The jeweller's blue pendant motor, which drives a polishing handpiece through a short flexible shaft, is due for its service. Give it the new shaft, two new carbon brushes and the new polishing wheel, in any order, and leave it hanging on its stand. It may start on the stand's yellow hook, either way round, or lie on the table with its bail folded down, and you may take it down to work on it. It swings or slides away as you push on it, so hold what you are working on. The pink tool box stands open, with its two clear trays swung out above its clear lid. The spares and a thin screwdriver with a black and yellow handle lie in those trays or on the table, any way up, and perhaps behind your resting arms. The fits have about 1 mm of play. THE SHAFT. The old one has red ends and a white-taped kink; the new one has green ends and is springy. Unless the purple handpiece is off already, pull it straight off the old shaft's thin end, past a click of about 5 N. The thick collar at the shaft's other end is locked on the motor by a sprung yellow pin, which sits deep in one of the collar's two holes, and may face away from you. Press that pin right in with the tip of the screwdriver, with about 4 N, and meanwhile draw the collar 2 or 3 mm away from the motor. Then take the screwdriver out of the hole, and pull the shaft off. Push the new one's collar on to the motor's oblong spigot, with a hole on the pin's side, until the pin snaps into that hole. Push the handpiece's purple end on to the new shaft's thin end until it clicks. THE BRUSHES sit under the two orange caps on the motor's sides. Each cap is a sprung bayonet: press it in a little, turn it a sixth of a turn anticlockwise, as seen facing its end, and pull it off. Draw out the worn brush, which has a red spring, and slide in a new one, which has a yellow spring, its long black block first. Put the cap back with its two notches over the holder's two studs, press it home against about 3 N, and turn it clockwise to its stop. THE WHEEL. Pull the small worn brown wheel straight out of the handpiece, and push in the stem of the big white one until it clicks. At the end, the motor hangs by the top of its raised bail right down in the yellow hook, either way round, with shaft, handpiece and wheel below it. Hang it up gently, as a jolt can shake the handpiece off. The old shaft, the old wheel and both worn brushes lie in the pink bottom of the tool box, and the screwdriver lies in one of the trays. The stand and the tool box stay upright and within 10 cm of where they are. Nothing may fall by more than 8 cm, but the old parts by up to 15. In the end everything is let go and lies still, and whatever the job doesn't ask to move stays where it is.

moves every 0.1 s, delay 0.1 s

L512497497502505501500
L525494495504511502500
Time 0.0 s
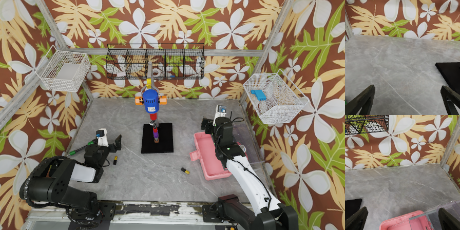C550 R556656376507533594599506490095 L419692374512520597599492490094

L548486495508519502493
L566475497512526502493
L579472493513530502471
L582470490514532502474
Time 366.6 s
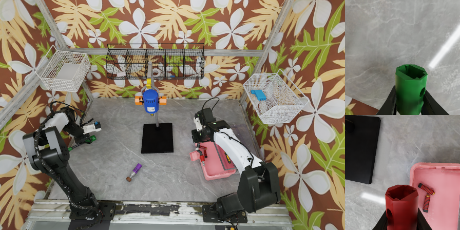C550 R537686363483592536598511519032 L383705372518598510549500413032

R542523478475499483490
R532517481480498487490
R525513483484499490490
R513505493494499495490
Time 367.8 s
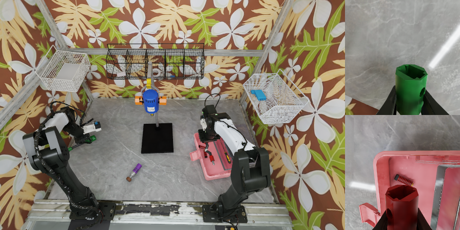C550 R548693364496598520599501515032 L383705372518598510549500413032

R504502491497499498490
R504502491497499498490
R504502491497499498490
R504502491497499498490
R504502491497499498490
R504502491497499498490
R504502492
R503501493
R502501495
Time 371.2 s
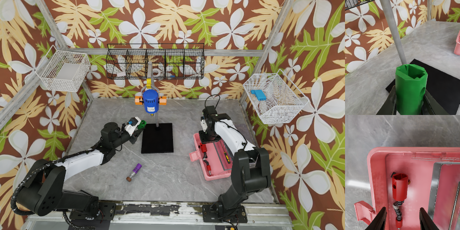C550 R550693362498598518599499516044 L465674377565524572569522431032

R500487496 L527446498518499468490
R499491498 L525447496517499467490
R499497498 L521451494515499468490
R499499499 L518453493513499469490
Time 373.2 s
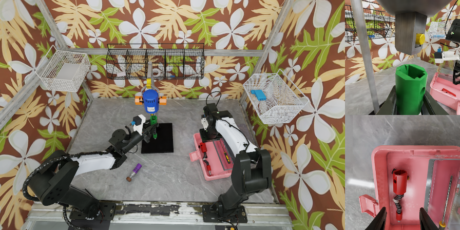C550 R550689362498598518599499516044 L482657371572491569569499428032

R499503501 L500490504504498496490
R499503501 L499489504504498496490
R499503501 L499490504504498496490
R499503500 L499489504504498496490
R499502500 L499489504504498496490
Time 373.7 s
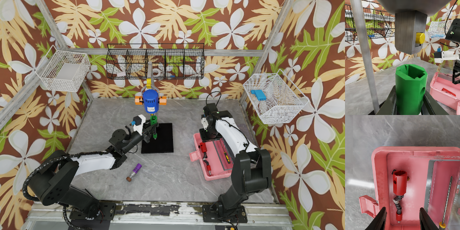C550 R550690362498598518599499516044 L482657371572491569569499428032

L499489504504498496490
L499489504504498496490
L499488504504498496490
L500488503505498496490
L498485503504499496490
L496482502504499496490
L496483502504499496490
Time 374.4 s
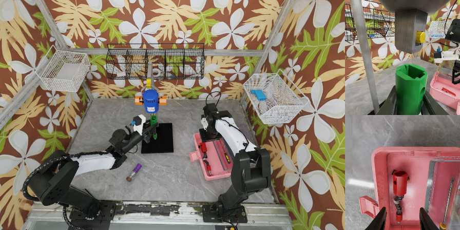C550 R550690362498598517599499516044 L482658372572492569569499428032

L497482502505499496490
L497481501506499495490
L497480501506499495490
L497480501506499495490
L497480501506499495490
L497480501506499495490
L497481502506499495490
L497481501506499495490
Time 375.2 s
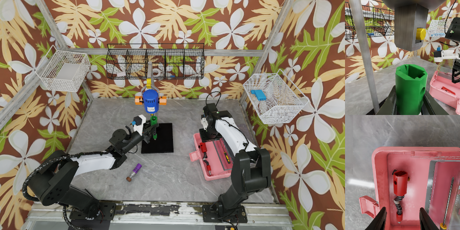C550 R550690362498598517599499516044 L482658371572492569569499428032

L498483501505499496490
L499485501504499496490
L498486501504499497490
L498486501504499497490
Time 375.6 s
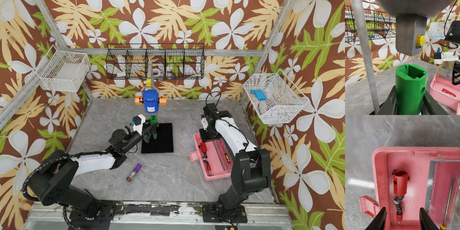C550 R550690362498598517599499516044 L482657372572490569569500428032

L498486501504499497490
L499486501504499497490
L499486501504499497490
L499487501503499497490
L499487501503499497490
L499488501503499497490
L499488501503499497490
L499489501503499497490
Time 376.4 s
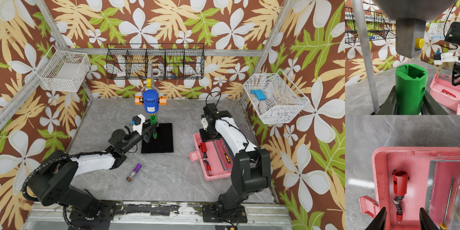C550 R550690362498598517599499516044 L482656371572490569569500428032

L499489501503499497490
L499489501503499497490
L500490501502500498490
L500490501502500498490
L499490502502499498490
L499491502502499498490
L499491502502499498490
L499491502502499498490
L499491502502499498490
L499491502502499498490
L499492502
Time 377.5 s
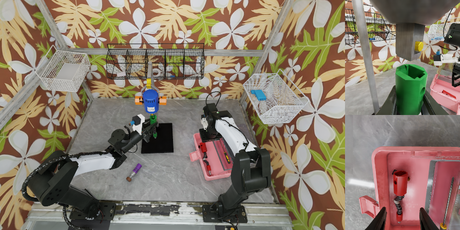C550 R550690362498598517599499516044 L482655371571489569569500428032

L499493501
L499495501
L499497500
L499497500
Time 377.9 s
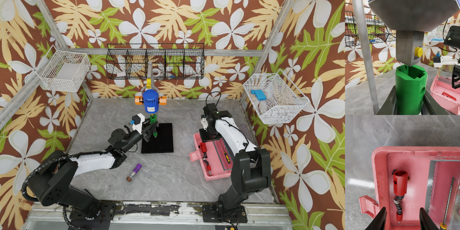C550 R550690362498598517599499516044 L482654372571487569569500428032

L499497500
L499497501
L499497500
L499497501
L499497500
L499497500
L499496505500498500490
L498495508499496500490
L498496508499496500490
L498496505499497500490
L498494502
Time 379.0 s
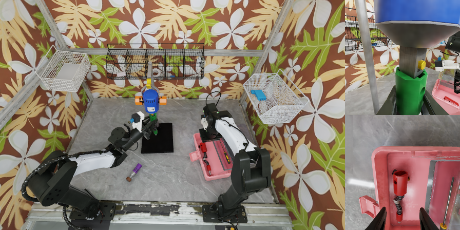C550 R550690362498598517599499516044 L482651373570485570571500429032

L499497500499499501490
L499500500499500500490
L500506501
L500508501
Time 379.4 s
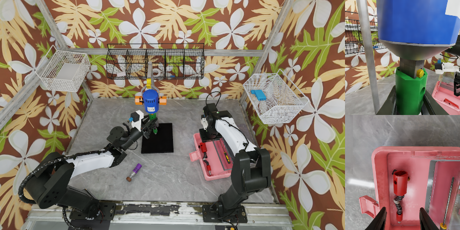C550 R550690362498598517599499516044 L482649373570484570571500429032

L500508501
L500508501
L501508501
L500508501
L501508501
L500508501
L500508501
L501508501
L501508501
L500508501
L500508501
L500495501500500501490
L500482500501500500490
L499469499504500498490
L497455496507500495490
L495445494511500493490
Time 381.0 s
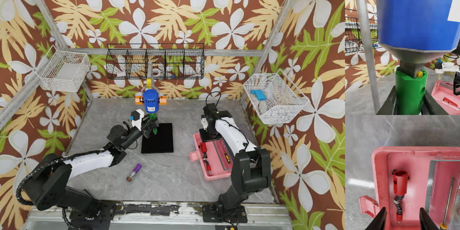C550 R550690362498598517599499516044 L482648373570487570571499429032

L494439492514500491490
L494451493512499492490
L495453494512499492490
L495452493513499492490
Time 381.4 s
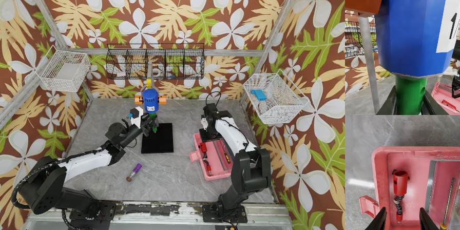C550 R550690362498598517599499516044 L482644373570487570571499429032

L495453494513499492490
L496468496509499494490
L498483498505499497490
L500496500501499499490
L500499501500500500490
L501508501498500502490
L501515502496500503490
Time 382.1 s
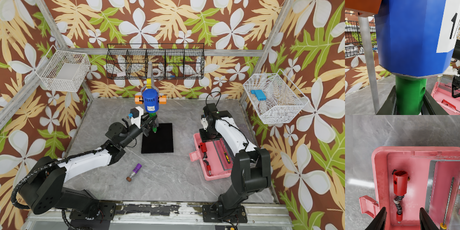C550 R550690362498598517599499516044 L482644373570487570571499429032

L501520502494500504490
L501524503493500505490
L500516501498499502490
L499508500502499499490
L500506500
L500504500
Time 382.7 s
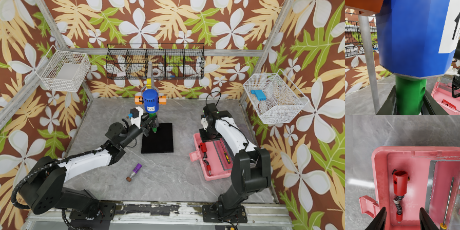C550 R550690362498598517599499516044 L482644373570487570571499429032

L500504501
L500504501
L500504501
L500504501
L500504501
L500504501
L500504500
L500504500
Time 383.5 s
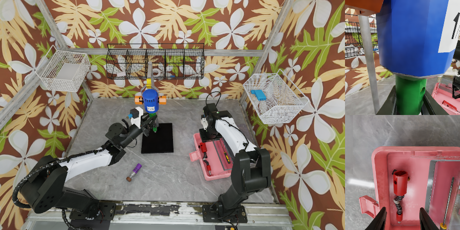C550 R550690362498598517599499516044 L482644373570486570571500429032

L500504500
L500504500
L500504500
L500504500
L500504500
R509495496500492495500 L501504500499500501523
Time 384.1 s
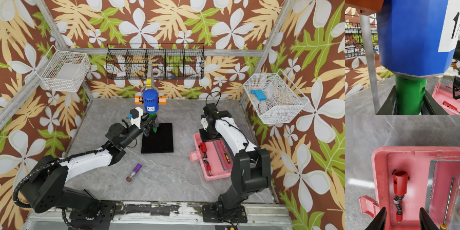C550 R550690362498598517599499516044 L482644373570485570571500429032

R519490491499483490500 L501504500499500501523
R530486488497472485500 L501505500499500501517
R537482487496465481500 L501508500497501502500
R543477487495458479507 L494518491495502504500
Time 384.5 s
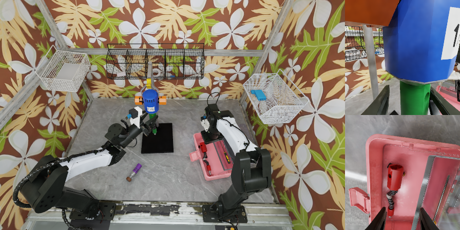C550 R554690360502599513595494531044 L481642373569482570571500430053

R547474486493453477507 L486527481492502505500
R548474485491452477512 L478529471491503505500
R547474484489453478508 L474522467492502504500
R544475484486455479511 L480524474489502505500
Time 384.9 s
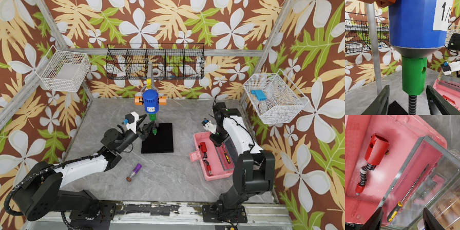C550 R567685357516598509572482567056 L476647368569485571572499431053

R543475484485456480508 L487533481484503507500
R544477484482457481508 L493541489476502511500
R544478483479457481500 L495546492469500514500
R540480484479462483500 L496552489465500517500
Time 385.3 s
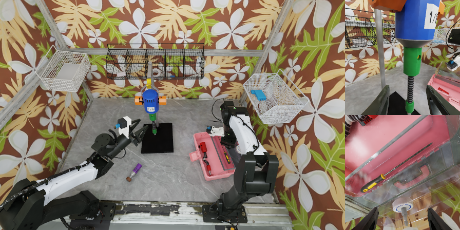C550 R580681353529596504537485592067 L470649362569493572572496431053

R535482486480467485500 L496553487463500518500
R527486488484476489500 L493560483460499520500
R521488490488484491500 L492566477458499522500
R514491492492490494500 L488571471455498526500
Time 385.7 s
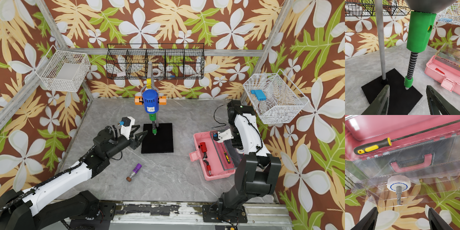C550 R589677350538592499509497600068 L469659360567523571574488434053

R509492493495494495500 L484573467454498528500
R506494495497496496500 L478574461452497531500
R505496495498498496500 L472574454450497534500
R504496496498498497500 L466569445449497538495
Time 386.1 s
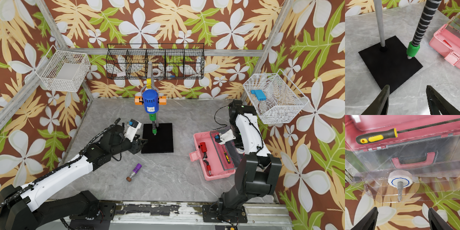C550 R590676350540592498503500600068 L467674355555561557579484441053

R504497497499499497500 L462563440449497540495
R503497498 L459556438451498541500
R503498498 L456549438453499542500
R503498498500500498500 L459537443459499538500
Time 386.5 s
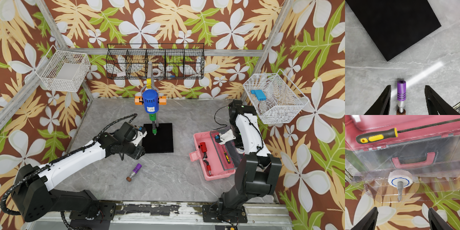C550 R590676350540592498503501600068 L462690345528592526584489447049

R503498498 L462526448464500534500
R503498497 L468516456472500526500
R502498497 L472509464478500521500
R502499498 L483504476486500512500
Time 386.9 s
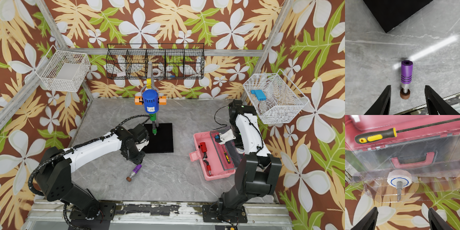C550 R590676350540592499503500600068 L457699338503600502585498448049

R500499499501500500500 L492502487493500505500
L493500488494500504500
R501499498 L492500486494500504500
R500499497 L488501482492500506500
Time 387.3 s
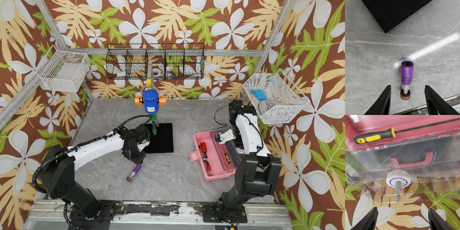C550 R590676351540592500503499600068 L457700339503600502585499448049

R500499497 L487501480491500507500
R501499496 L485501479490500507500
R501499496 L485501478490500507500
R501499496 L485501478490500507500
R501499496 L485501479490500507500
R501499496 L485501478490500507500
R501499496 L485501478490500507500
R501499496 L485501478490500507500
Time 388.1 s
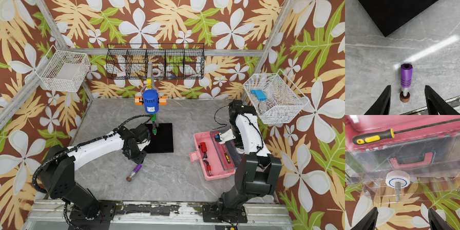C550 R590676351540592500503499600068 L458700340504600504585498448049

R501498497 L484501478490500507500
R501498498 L484501478490500507500
R501498499 L485501478490500507500
R501498499 L485501478490500507500
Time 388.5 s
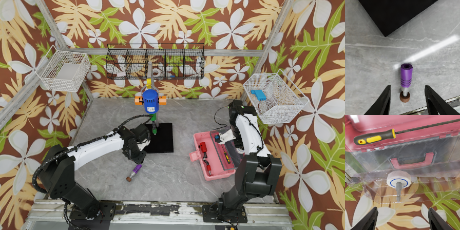C550 R590677350540592500503499600068 L458700340504600503585498448049

R501498499 L485501478490500507500
R501498499 L485501479490500507500
R501498499 L485501479490500507500
R501498499 L486501480491500507500
R501498499 L487501482491500506500
R500498499 L488501482492500506500
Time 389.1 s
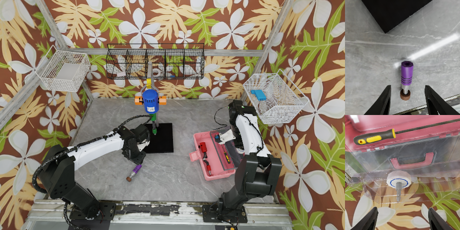C550 R590677350540592500503499600068 L457700339503600502585499448049

R500498499 L488501483492500506500
L488501483492500506500
L488501483492500506500
L488501483492500506500
L488501483492500506500
L489500484493500505500
L491500487494500504500
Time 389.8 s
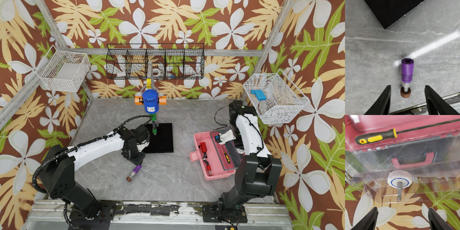C550 R590676350540592500503499600068 L456700337501600500585499448049

L493500491495500503500
L495500493496500502500
L496500494497500502500
L496500495497500502500
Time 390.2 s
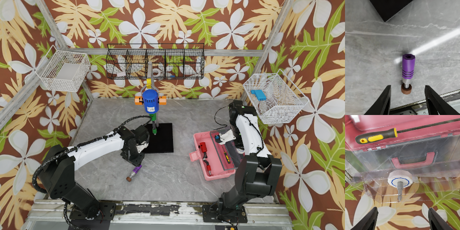C550 R590676350540592499503500600068 L455700336499600498585500448049

L496500495497500502500
L496500495497500502500
L496500495497500502500
L497500495497500502500
L497500496
L498499497
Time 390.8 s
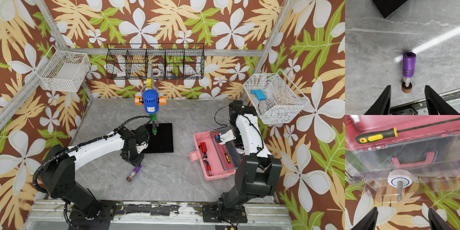C550 R590676350540592499503499600068 L455700335497600496585500447049

L499499498
hold
hold
R502508503502499499500 L503511502501500499500
R505516507504499499500 L507523504502501498500
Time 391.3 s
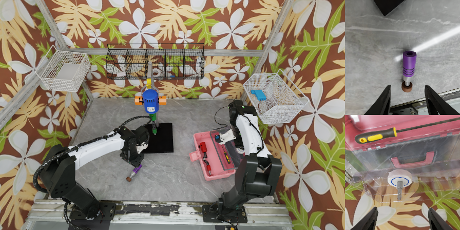C550 R590676350540592500503499600068 L454700335497600496585500447049

R506527505504499499500 L507533503
R507533504 L505537501
R506528504 L504529501
R505523505 L504523502
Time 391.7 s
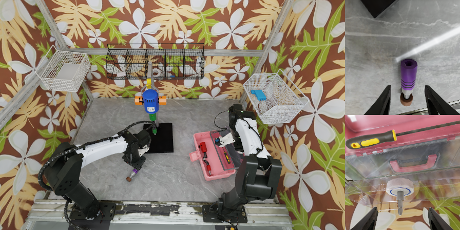C550 R591683349541591501502498600068 L455709334497600495585500447049

R504519504502499500500 L503520501502501498500
R504518502 L501519500
R503517500 L499517498499500500500
R502516499499499501500 L499514497
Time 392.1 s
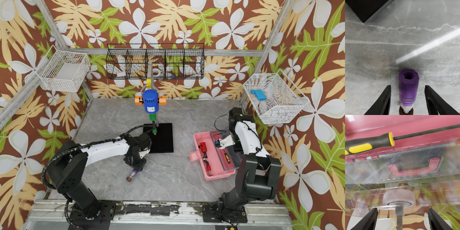C550 R593687350541591502502497600068 L456714335498600497584500446049

R502515498 L498513497
R501513498 L497511496499500501500
R500511497498500501500 L497505496
R498508496497501501500 L497500497
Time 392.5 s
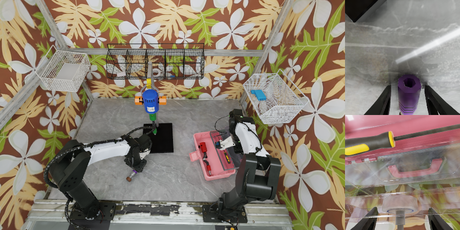C550 R594689349542591502502497600068 L456717335498600496584500446049

R497508496497501502500 L498499497
R497508496497501501500 L498499497
R498508496497501501500 L498499498
R498508497497501502500 L498499498
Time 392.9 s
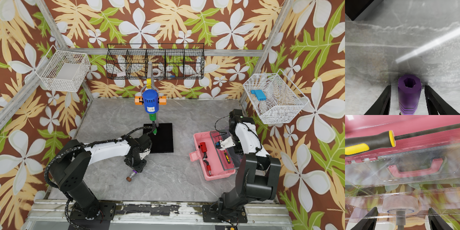C550 R594689349542591502502497600068 L455717334497600496584500446049

R498508497497501502500 L499499498
R498507497497501502500 L499499498
R498507497497501502500 L499499498
R498508497497501502500 L499499498
R498507498 L499499498
R497508498 L499499498
R497507498
R498507498
R498508498
R498507498
R493514493495502503500 L499499500500500500463
R489521488491502505500 L499499500500500500463
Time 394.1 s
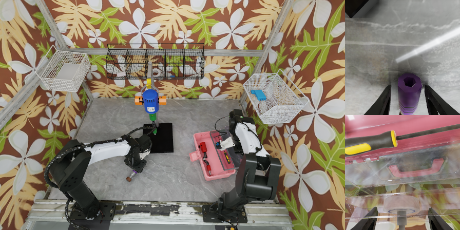C550 R594689349542591501502498600068 L455717334497600495584500446041

R490520488491502505500 L498499499500500500480
R491520489491502505500 L498499498499500500488
R495510497497500503500 L496488496499500501488
R500501506502499501500 L495477495498499501488
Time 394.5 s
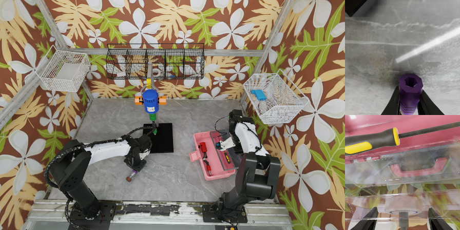C550 R594689348543590500503499600068 L455717334497600495584500446025

R499501506 L497470497
R498502506502499502500 L500469501
R497502505502499502500 L500475501
R497503505 L498482499
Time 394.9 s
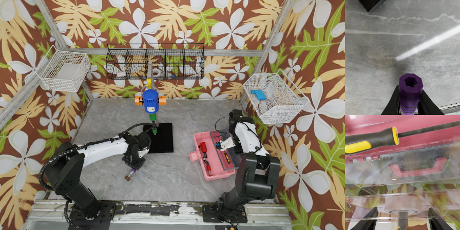C550 R594689348543590500503499600068 L455709333496600494584500446025

R497503504 L499486499500500500490
R497504503501500502500 L501486502
R496505501 L503486504503500498490
R497505501 L503488505503500498490
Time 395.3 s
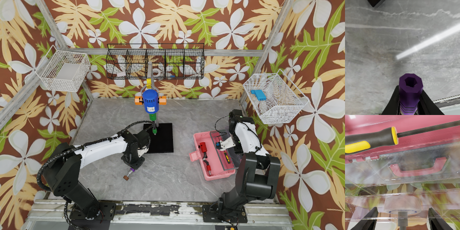C550 R594689349543590500503499600068 L454706333495600493584501446025

R496506500500500503500 L503494504
R496507499499500503500 L503499504
R496507499499500503500 L503500504
R496507499499500503500 L503500504
R496507499499500503500 L503500504
R496507499499500503500 L503500504
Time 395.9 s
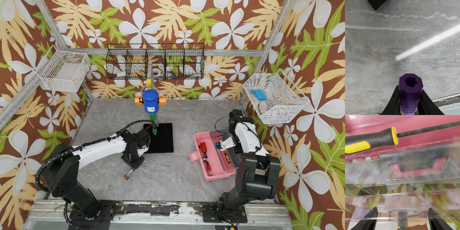C550 R594689349543590500503499600068 L454705333496600494584500446025

R496506499 L503500504
R496506499 L503500503
R497506499 L502500503
R498506499 L502500502
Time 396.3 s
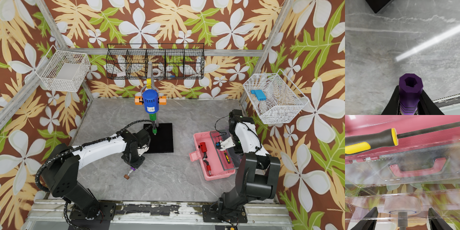C550 R594689349543590500503499600068 L455705333497600495584500446025

R498505499
R497506499
R497506499
R497506499
R498505499
R498506499
R498506499
R498506500498500501500
R499507501497499500500
R499507501
R499507501
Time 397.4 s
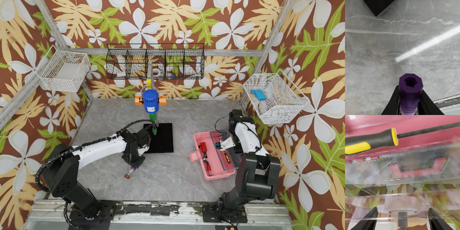C550 R594690349543590500503499600068 L455705334497600496584500446025

R498506501498500501466
R498505501499500501466
R498504500498500501480
R499504498498500501488
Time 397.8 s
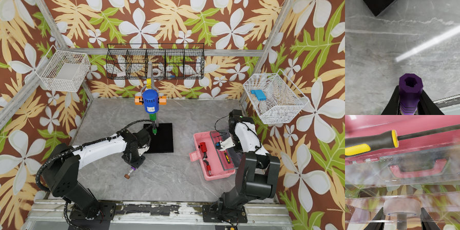C550 R594690349542591499503500600046 L455705334497600495584500446025

R498492496497500501488
R498481493496500501488
R498471494496500501490
R500466496
